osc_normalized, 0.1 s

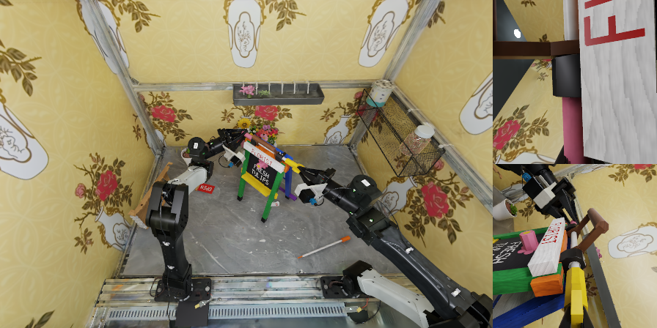R 274 -111 370, 71 71 2, 23 -26 94, 7. L 458 71 373, 31 -91 27, 27 -19 -94, 16. Camera -140 64 889, 65 0 -76, -1 -100 -1

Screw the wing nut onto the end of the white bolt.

[0.000, 0.000, 0.000, 0.043, 0.042, 0.005, 1.00, 0.000, 0.000, 0.000, 0.000, 0.000, 0.000, 0.70]
